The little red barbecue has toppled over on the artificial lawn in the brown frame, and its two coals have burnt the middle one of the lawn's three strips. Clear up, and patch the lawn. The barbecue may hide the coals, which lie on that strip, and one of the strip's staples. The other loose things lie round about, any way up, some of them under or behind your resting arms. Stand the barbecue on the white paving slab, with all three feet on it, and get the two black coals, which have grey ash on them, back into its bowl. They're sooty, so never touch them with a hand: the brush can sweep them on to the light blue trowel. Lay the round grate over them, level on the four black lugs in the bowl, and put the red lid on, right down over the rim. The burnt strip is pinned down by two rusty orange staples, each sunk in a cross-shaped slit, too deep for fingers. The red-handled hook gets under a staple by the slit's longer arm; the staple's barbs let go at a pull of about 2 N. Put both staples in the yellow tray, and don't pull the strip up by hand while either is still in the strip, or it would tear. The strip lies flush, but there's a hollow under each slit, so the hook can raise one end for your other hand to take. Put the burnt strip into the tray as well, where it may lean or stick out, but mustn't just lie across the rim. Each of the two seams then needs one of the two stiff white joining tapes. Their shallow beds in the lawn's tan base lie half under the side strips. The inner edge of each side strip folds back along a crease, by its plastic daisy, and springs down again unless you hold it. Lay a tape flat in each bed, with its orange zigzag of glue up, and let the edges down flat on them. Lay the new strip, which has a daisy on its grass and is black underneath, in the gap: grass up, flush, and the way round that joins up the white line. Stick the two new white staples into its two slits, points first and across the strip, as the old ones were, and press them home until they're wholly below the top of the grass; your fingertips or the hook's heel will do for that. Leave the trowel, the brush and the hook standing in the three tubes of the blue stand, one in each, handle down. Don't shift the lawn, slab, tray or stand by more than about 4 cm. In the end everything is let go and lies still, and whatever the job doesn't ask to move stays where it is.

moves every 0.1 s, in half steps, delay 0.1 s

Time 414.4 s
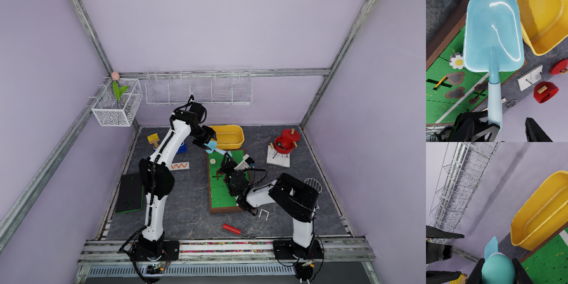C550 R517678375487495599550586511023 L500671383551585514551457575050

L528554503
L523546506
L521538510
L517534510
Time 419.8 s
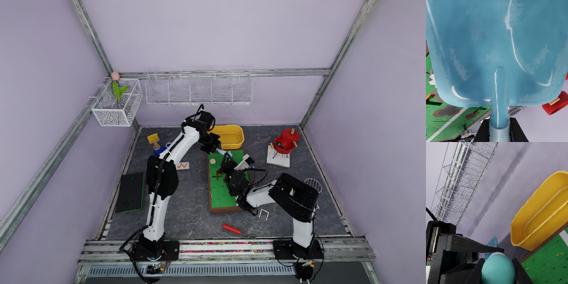C550 R517678375487495599550586511024 L508685383550586512552459575019

R500498500500500500521
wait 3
R503502486
R504502473
R507504454
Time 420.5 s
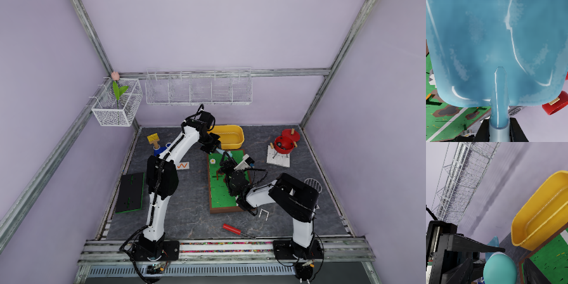C550 R516677374487494599550586512046 L508685383550586512552459575019

R516506438
R535498438496502498500 L502498506506502501490
R550486442494504499500 L503496515510504500490
R575480461485504496500 L499492530524506503490
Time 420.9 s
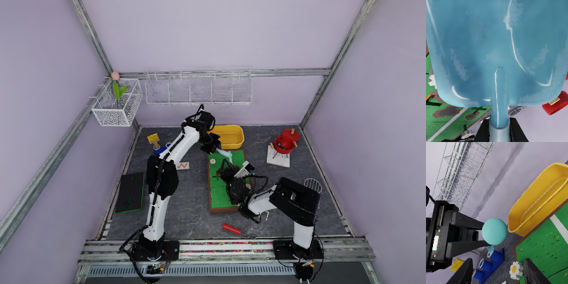C550 R517680365484497599552585511046 L508685384550586512552459575019

R590490475476504490500 L496488544534510504490
R571506488478502489500 L496486537531508503490
R574528491472500483500 L487472538539508505490
R574550488464496476500 L477462537546510507490
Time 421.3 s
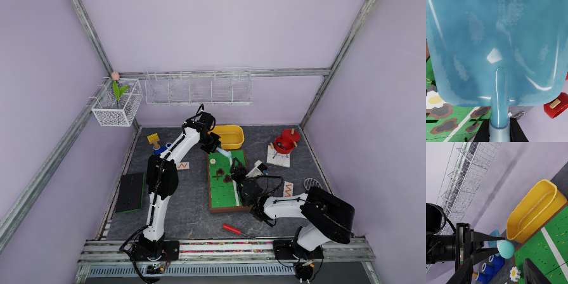C550 R528672362487501599551586506046 L508687387549585518557453568019

R563548486467496479500 L475452531542508505490
R570540486468498481500 L470430537549508505490
R573550482464496479500 L464420544558508507490
R565552482465496480500 L464426536551506507490
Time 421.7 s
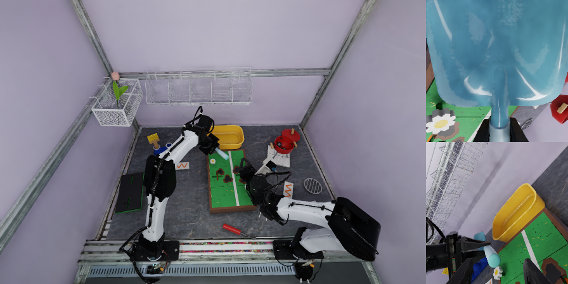C550 R538673361487513598557582497046 L505690390546585526563448558019

R576550480463496481495 L464428536551504507490
R577556479461494478495 L465430541552504508490
R576556477461494478500 L464434536550504510490
R580552475461494478500 L464430539551504511490
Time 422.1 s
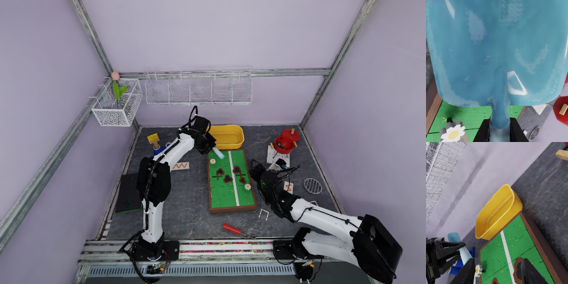C550 R550675360489527596562577486042 L500688392543582538568443546019

R577554472458492478500 L463424542553504510490
R583550473457492476500 L462422540554502512490
R584542474458490478495 L461422539554502512490
R579536473459488479495 L462420540554500512490
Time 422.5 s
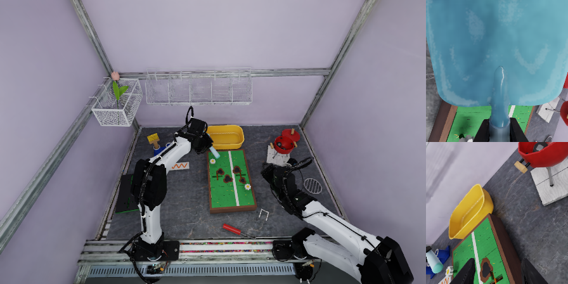C550 R565681358493544589568567472041 L495687395539578550573441535019

R577536472460488481500 L460420541554500512490
R549530472469486487500 L470422537547498509490
R547528473469486487500 L469422536546498510490
R552528474469486487500 L468420534547498512490
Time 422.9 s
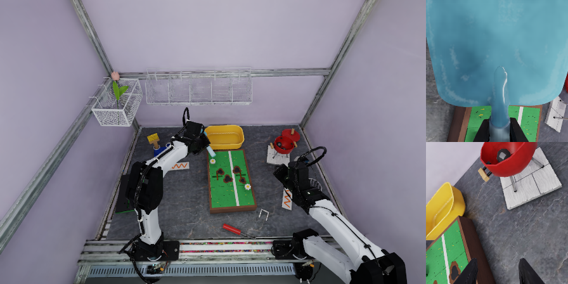C550 R578685356497559580574556461038 L490686398534572560578442525019

R574524477468490485500 L462418533549498512490
R554522480475492488500 L467420530544496509490
R549528476472488487500 L466418532546496510490
R552530477472488487500 L465414534547494512490
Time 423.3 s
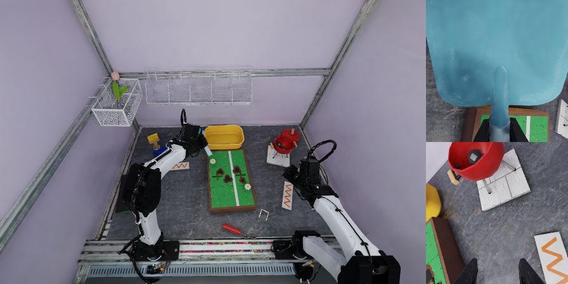C550 R590688354501570572577545455038 L486685400530566569582446517019

R575530478468492485500 L459416532549494515490
R555522482475492488500 L464416529544494511490
R551524480475488488500 L464414529544494511490
R556526479473488489500 L463412530548492513490
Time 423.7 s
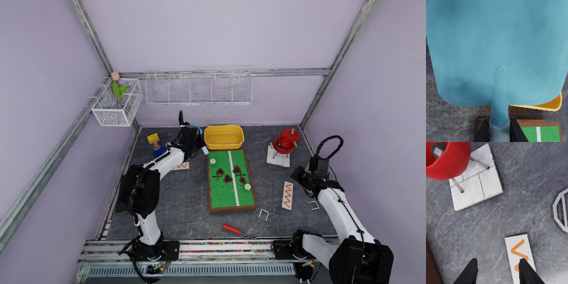C550 R601693353505579561580534450038 L482684402525560576586451511019

R574532477469492487500 L457412529549492515490
R555524482476494490500 L465414526544492511490
R550524481476492490500 L460408530548490513490
R559526480475492488500 L455406530550488517490
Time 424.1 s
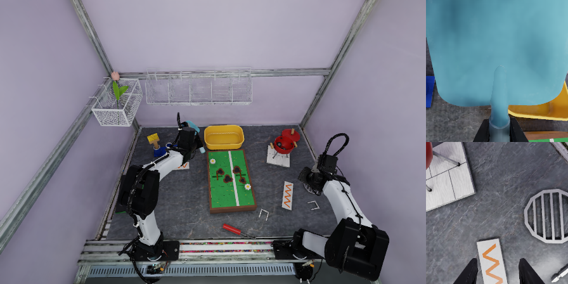C550 R611697351509586551582522448038 L478683404519552583590457506019

R563526482475494488500 L455408526550488517490
R568530478475496488500 L446406527552484520490
R565530478472496487500 L438402530557482524490
R560528478475496488500 L432400532561478529490
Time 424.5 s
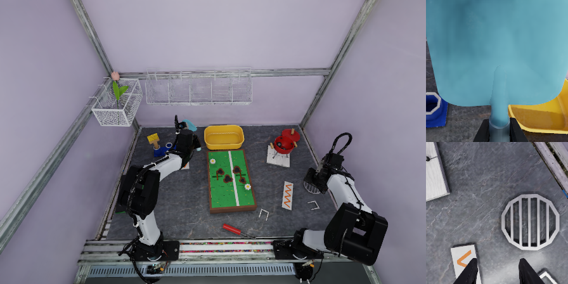C550 R620702350512590541584512448037 L472681407511542590594467504019

R556526479478498489500 L428402532560474532490
R537518480483498492500 L428412532557472534490
R528512484487498495500 L428430529551470533490
R515504487491498497500 L429452527543468531490
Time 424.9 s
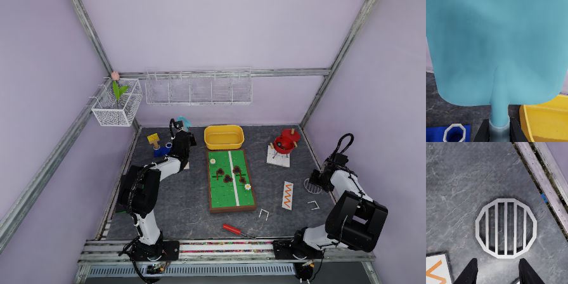C550 R628706348516593533586503448037 L464675411497523597598482507019

R508502487493500497500 L432462524537468530490
R504502488 L440454522536472524490
R504502488 L446450520535474520490
R502502489 L455458519532478512490
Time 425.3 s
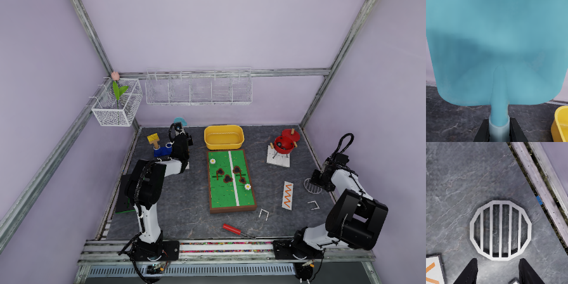C550 R630706348518593532586501449037 L455677415483510598598496517019

R502502489 L465470519529484507490
R502502489 L474478515524488503490
R500502490 L483476511520492501490
R500502490 L487470509518494498490
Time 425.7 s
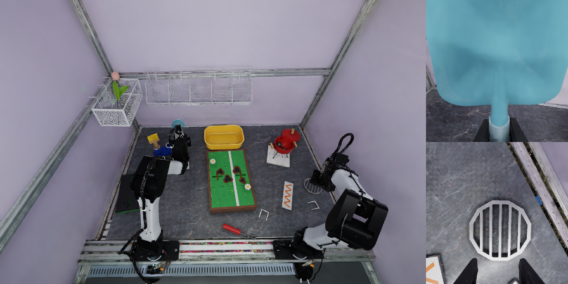C550 R630706348518593532586501449037 L452681417477505597597502523019

R500502490 L490468507517496496490
R502502489 L490472507515496497490
R502502489 L490474507513496498490
R500502490 L490478507511496498490
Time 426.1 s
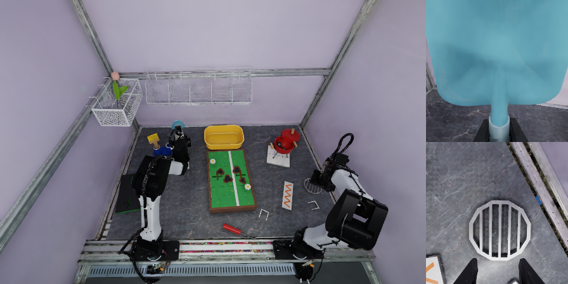C550 R630706348518593531586500449037 L451682417476504597597502524019

R500502490 L492482506511496498490
R500502490 L492482506511496498490
R502502492 L492480506511496498490
R501500494 L491474504511496498490
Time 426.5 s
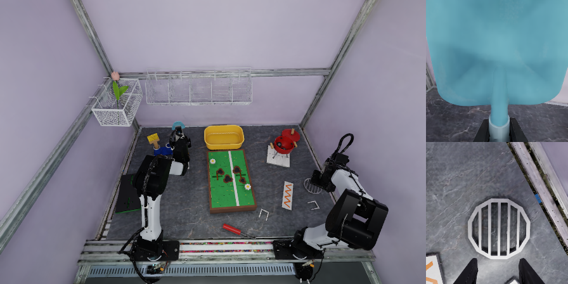C550 R630706347518594530586500449037 L451684417476504597597503524019

L491468504512496497490
L491466504512496497490
L491466504512496497490
L491466504512496497490
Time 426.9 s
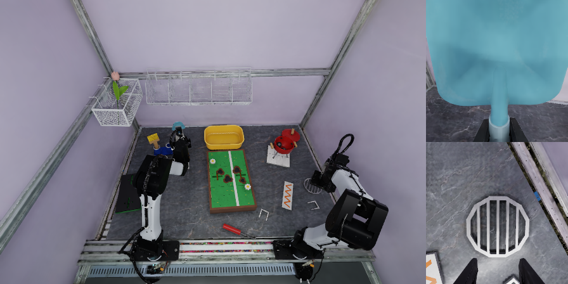C550 R630706347518594530586500449037 L451685417476505597597503524019

L492468506512498497490
L493466504512498497490
L493468504512498497490
L493470504512498497490
L493470504511498498490
L493472504511498498490
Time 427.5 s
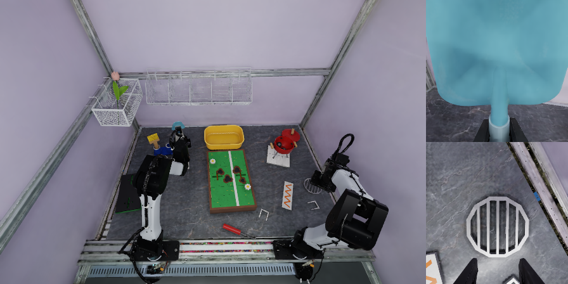C550 R630706347518594530586500449037 L451684417476504597597502524019

L493474504509498496490
L493474504509498496490
L493474504509498496490
L493474504508498497490
L493474504509498499490
L495476503509498499490
L498476504508498497490
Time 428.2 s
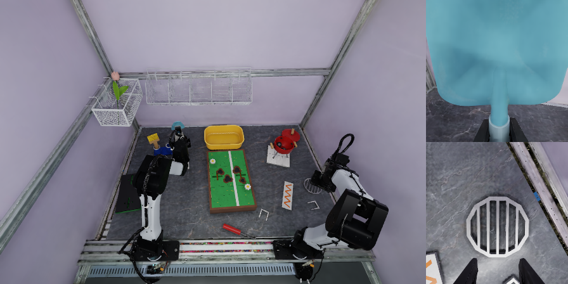C550 R630706347518594530586500449037 L450684417475503597597502525019

L498476504508498497490
L498478504508498497490
L498478504508500497490
L498478504508500497490
L499478506508500497490
L501478504508500497490
L501478504508500497490
L498478504508500497490
L499478506508500497490
L501478504508500497490
L499482506506500498490
L499486506506500498490
L499490506506500498490
L499496506506500498490
L499500506
L499504506
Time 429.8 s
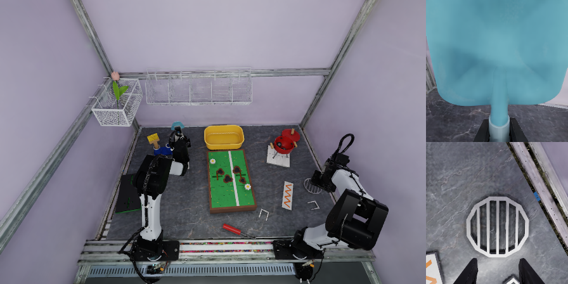C550 R630706347518594530586500449037 L450684417475503597597502525019

L499504506
L499502506503500498490
L499502506
L500504507
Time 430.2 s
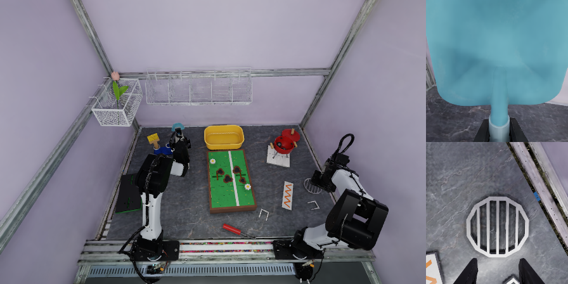C550 R630706347518594530586500449037 L450686417475503597597502525019

L500514507
L500522507
L499524506
L501520504
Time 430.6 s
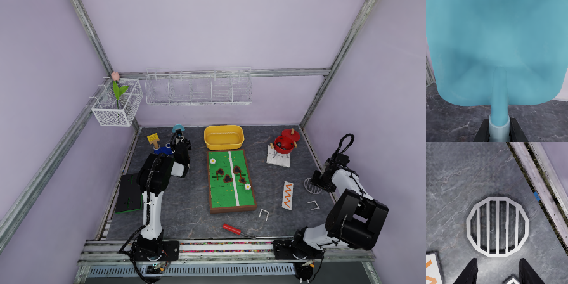C550 R630706347518594530586500449037 L450691418475504597597503525019

L501510504506500498490
L501506504506500498490
L501502504506500498490
L501504504506500498490
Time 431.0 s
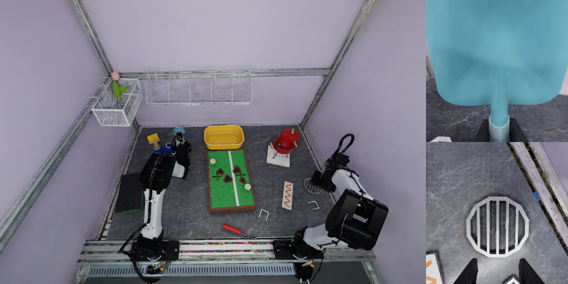C550 R630706347518594530586500449037 L450695418475504597597503525019

L501504504506500498490
L501504504506500498490
L502502506506500498490
L501498504506500498490
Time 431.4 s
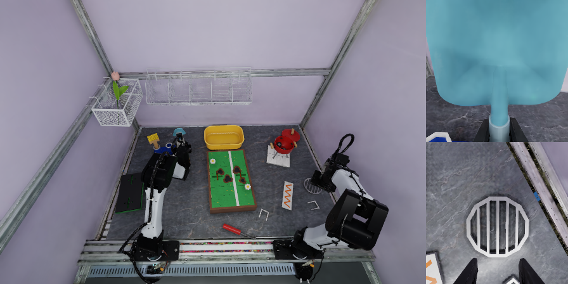C550 R630706347518594530586500449037 L450697418475504597597502525019

L501498504
L501498504
L501498504
L501498504
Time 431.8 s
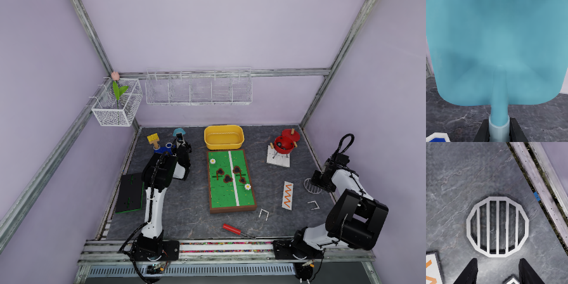C550 R630706347518594530586500449037 L450697418475503597597502525019

L501498504
L501498504
hold
hold
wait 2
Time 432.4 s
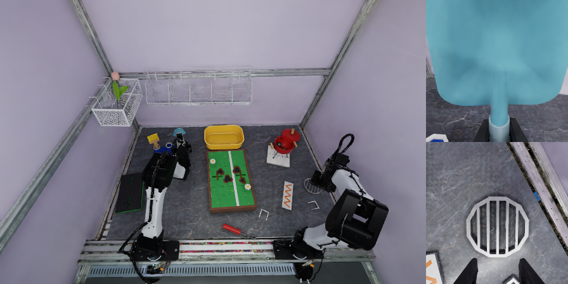C550 R630706347518594530586500449037 L450697418475502597597501525019

R501514504 L500498500502500499530
R503526508 L500498500502500499530
R506544513 L500498500502500499524
R506562513498498501500
R504564509
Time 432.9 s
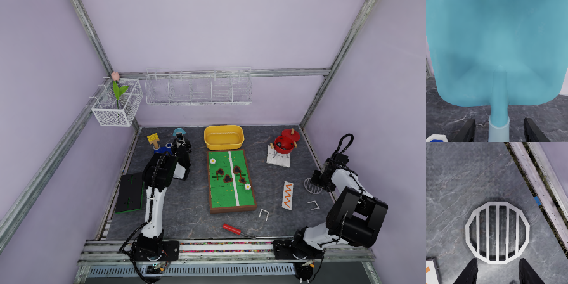C550 R631708349518594530586500449037 L450697418475502597597501525047

R502560506
R502544506 L502500489
R502536506 L505500479
R498528501 L509502467
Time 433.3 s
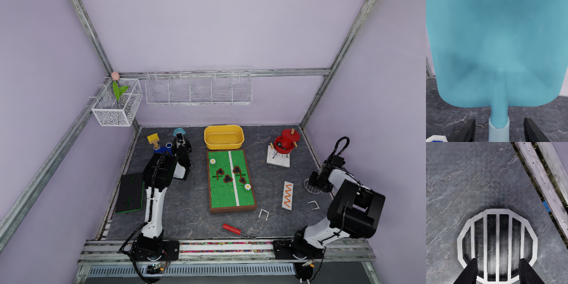C550 R632715350518594530586500449037 L450697418474501597597501525047

R495524496 L512502458
R492522491 L514492459
R490522490 L515478468
R493518490 L514466474
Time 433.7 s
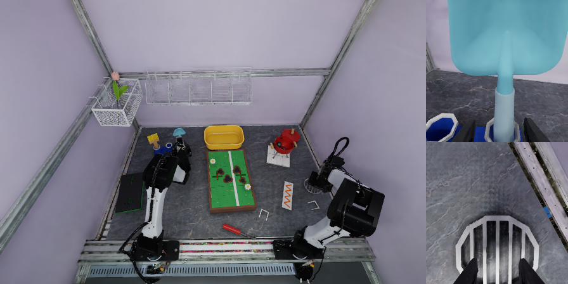C550 R632716351519593531586500449037 L450702413474504596597503526047

R494514495 L510460476508500497500
R494512495 L512460475508500497500
R496512493 L514462474506500498500
R496512493 L513464477505500497500
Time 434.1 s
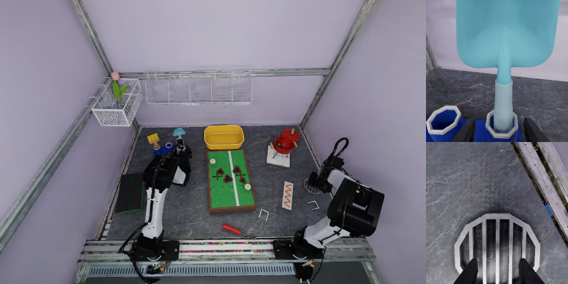C550 R632717351518593530586500449037 L451701411474504596597503526047

R494512495 L511464478505500497500
R494512495 L510464483506500498500
R496512493 L508468487506500498500
R494512495 L508470490506500498500
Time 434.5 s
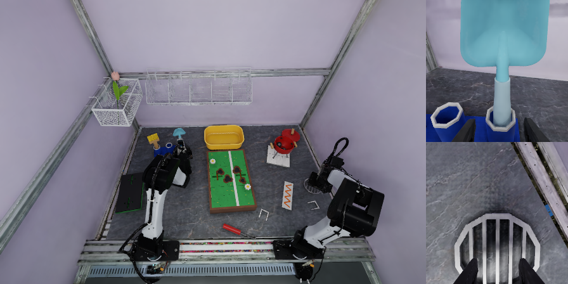C550 R632717351518593530586500449037 L451700409474504596596503526047

R494512495 L508472490
R494512495 L508472490
R494512495 L508474490
R496512493 L508474490
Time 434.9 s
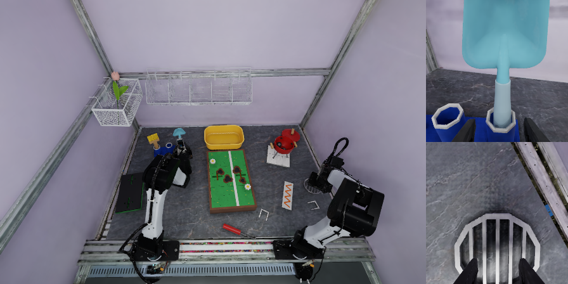C550 R632717351518593530586500449037 L451700409473503596596502527047

R496512493 L508474490
R496510493 L508476490
R497506495 L508476490
R498506497 L509476492
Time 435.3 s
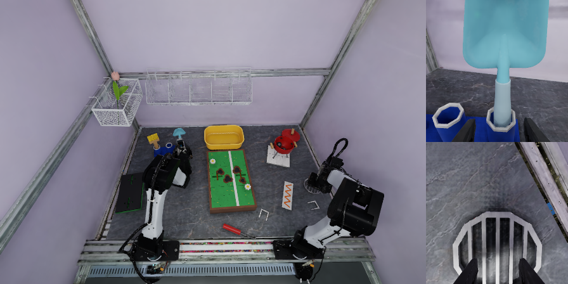C550 R632718350518594530586500449037 L451700408473503596596502527047

R498504497 L507478493
R498504497 L505478494
R498504497 L505478494
R498504497 L504478495
R498504497 L504478495
R498504497 L505478494
R498504497 L505478494
L505478494
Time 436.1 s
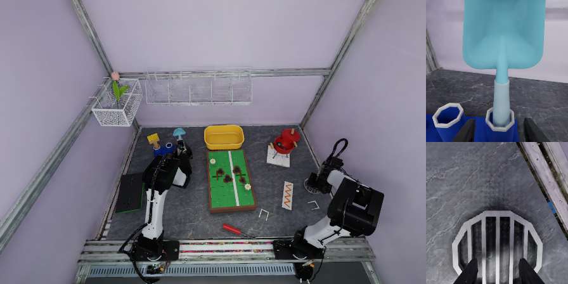C550 R632718350518594529586500449037 L452699408473503596596502526047

L505480494
L505480494
L505482497
L502488496
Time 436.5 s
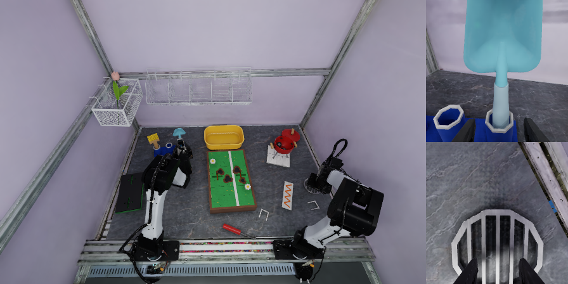C550 R632718350518594529586500449037 L452698408474502596596502526047

L502490496
L502490496
L503490498
L503490498
L503490498
L503494498
L503494498
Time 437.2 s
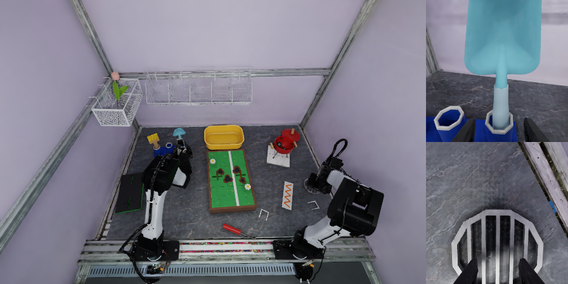C550 R632718350518594529586500449037 L452698408474502596596501526047

L503494498
L503494498
L503494498
L502494499
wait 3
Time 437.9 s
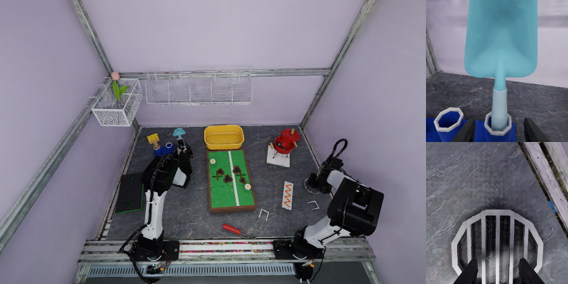C550 R632718350518594529586500449037 L452696408474502596597501526047

hold
R499504503
R501508504
R502510506
R502510506
R502504506
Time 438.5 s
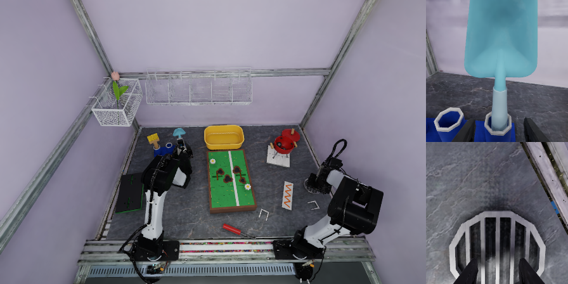C550 R632720350518594529586500449037 L452696408474502596597501526047

R501500504
R501500504
hold
hold
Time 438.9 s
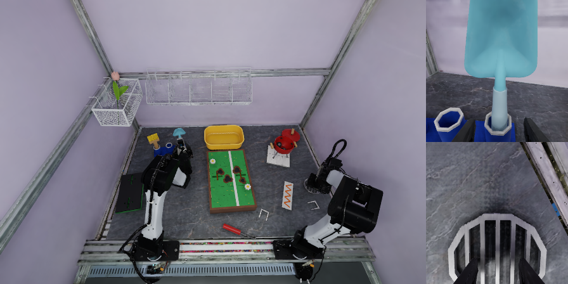C550 R632720351518594529586500449037 L452696408474502596597501526047

R499500503501498502494
R498500501501498502494
R498500501500500500488
R500500500500500500488
R500498500500500500494
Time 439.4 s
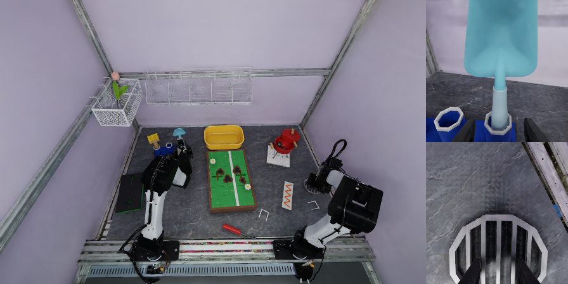C550 R632720351517594530586500450032 L452697408474502596597501526047

R500498500500500500494
R500498500500500500494
R500498500500500500504
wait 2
R496490493497500502500
R490480485493500504500
R483462475487500506500
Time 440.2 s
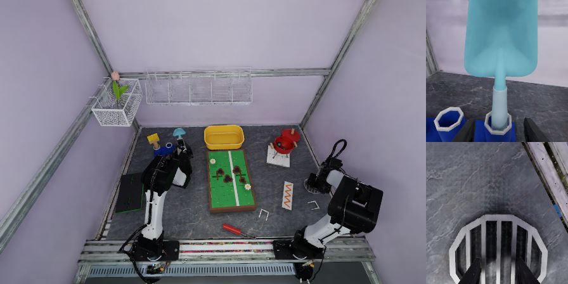C550 R632720351517594529586500450032 L452697408474502596597501526047

R479444469484500508500
R473420489490494507500
R472402512497490502500
R464386544503482498500
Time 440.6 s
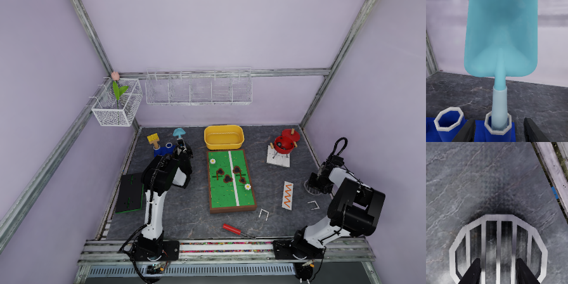C550 R629714348513597523587501450032 L452697408474502596597501526047

R453378563505476497500
R446378578508470494500
R444384581508470494500
R441402584507466496500
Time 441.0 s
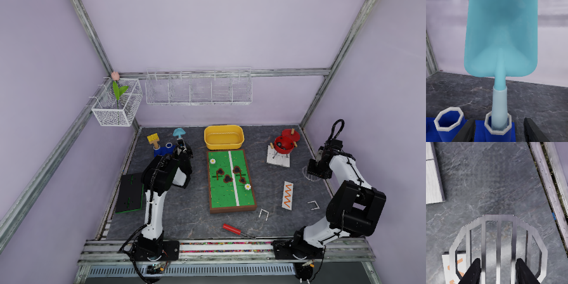C550 R623696360512595530592501462032 L452697408474502596597501526047

R437416586503466498500
R443436580503468498500
R446448573506470498500
R450456565506474498500
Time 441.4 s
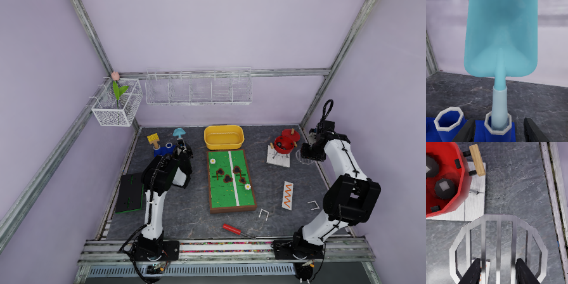C550 R615683375508593536598500479032 L452697408474502596597501526047

R464466546504480499500
R462468555506480498500
R459470561508480497500
R455470569511478498500
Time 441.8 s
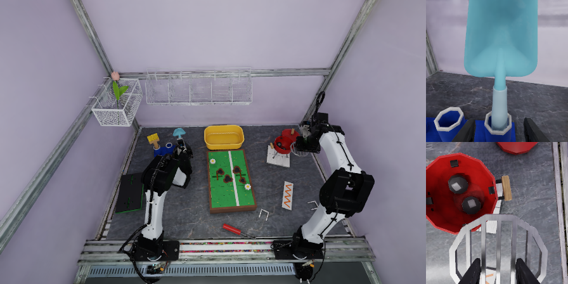C550 R609680384505592539599500489032 L452697408474502596597501526047

R452478571511478498500
R458486562509480499500
R464488551508484497500
R470496542504486499500
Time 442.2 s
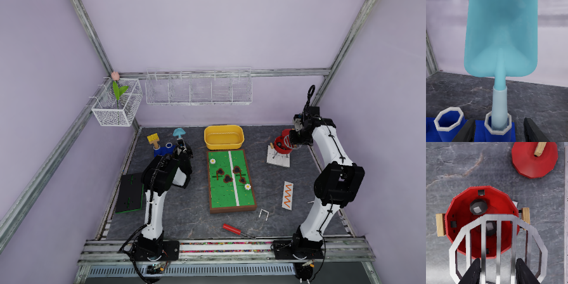C550 R603679394501591542600499499032 L452697408474502596597501526047

R473498535504490499500
R478500532504492499500
R482502524503494501500
R486502522503494501500
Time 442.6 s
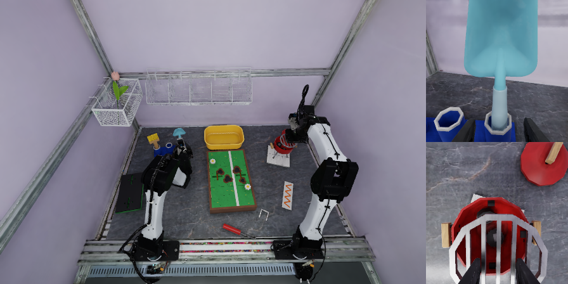C550 R600682398500591541600499503032 L452697408474502596597501526047

R489498520503496501500
R489498520
R490494517
R490494517503498501500
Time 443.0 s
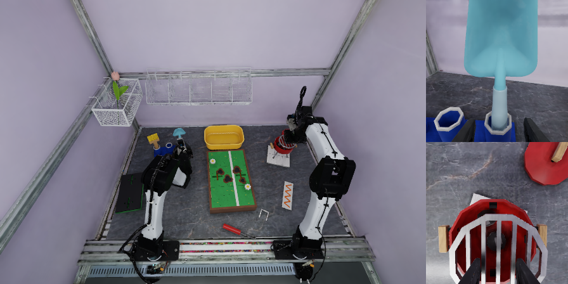C550 R600684399499592539600499504032 L452697408474502596597501526047

R490496517
R490496517
R491494511
R491488511
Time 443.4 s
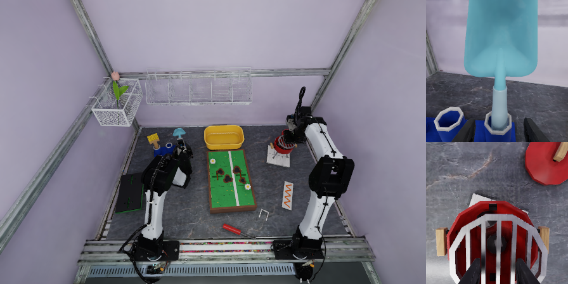C550 R600686400499592539600499504032 L452697408474502596597501526047

R491488511
R491488511
R491488511
R491488511
R491488511
R491488511
R492490510
R497494507
